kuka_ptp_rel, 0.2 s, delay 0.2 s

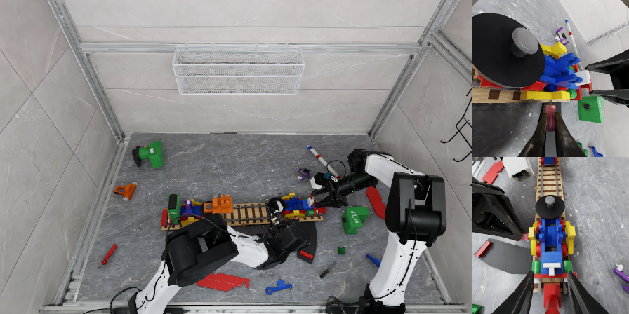R joints -6 117 81 -64 -45 -103, 355 -222 87, -5 71 -70, 100 5 -1, 45. L joints -67 123 64 23 -29 -74, 282 -144 51, 72 -46 -51, 5 -71 71, 12. Camera -120 65 888, 64 -1 -77, 0 -100 1

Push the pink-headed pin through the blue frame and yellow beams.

R: PTP_REL {A1 -0.46, A2 0.10, A3 0.85, A4 -1.25, A5 0.11, A6 -0.68}
R: GRIP(46.0)
L: GRIP(0.0)
